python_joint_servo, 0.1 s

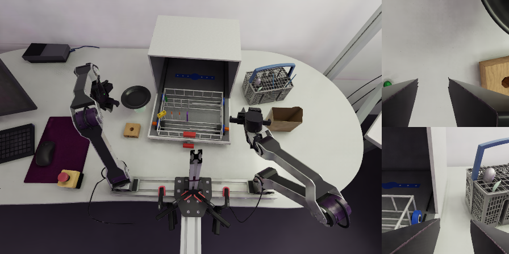R joints 29 53 22 5 29 13, 301 -230 193, 92 -7 -38, -7 -100 0, 29. L joints 20 115 92 -71 -3 35, 345 422 106, -7 4 -100, -30 -95 -2, 32. Camera -188 14 920, 48 0 -88, 2 -100 1
right.servo_j([0.505, 0.916, 0.387, 0.090, 0.512, 0.234])
right.gripper.move(0.029)
left.servo_j([0.356, 2.009, 1.614, -1.242, -0.051, 0.617])
left.gripper.move(0.032)

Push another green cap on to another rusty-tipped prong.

right.gripper.move(0.030)
left.servo_j([0.391, 2.098, 1.691, -1.289, -0.124, 0.571])
left.gripper.move(0.034)
